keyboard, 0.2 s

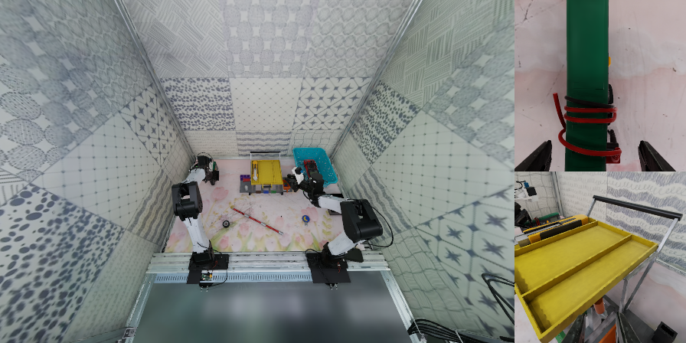R 190 719 535, -71 23 67, 68 0 73, 25. L -319 815 616, -2 87 50, 100 1 3, 74. Camera 887, 0 77 63, 100 0 0

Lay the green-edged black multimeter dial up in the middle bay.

L> a1 f2 w1
